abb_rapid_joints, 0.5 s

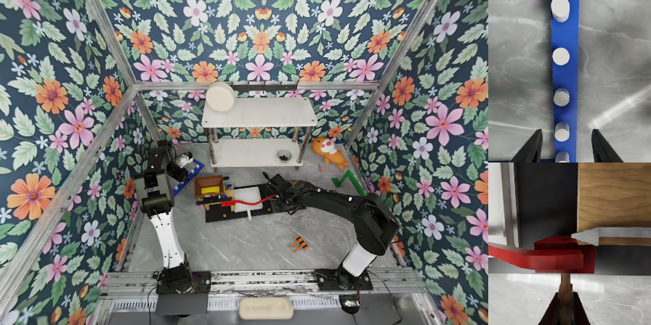R joints 42 98 65 -41 9 33, 287 -88 71, 28 5 -96, 14 -99 -1, 11. L joints 15 129 105 -57 13 47, 470 389 55, 19 -17 -97, -56 -83 4, 48. Camera -125 84 908, 63 -1 -78, -2 -100 0
T_ROB_R: MoveAbsJ [41.9,98.4,64.6,-41.0,8.5,32.7], vmax, fine, tool0;
T_ROB_R: g_MoveTo 11.4;
T_ROB_L: MoveAbsJ [14.8,129.2,105.4,-56.8,13.4,47.0], vmax, fine, tool0;
T_ROB_L: g_MoveTo 48.2;

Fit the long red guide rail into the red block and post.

T_ROB_R: MoveAbsJ [41.9,99.4,65.5,-40.6,9.5,33.6], vmax, fine, tool0;
T_ROB_R: g_MoveTo 0.0;
T_ROB_L: g_MoveTo 49.3;
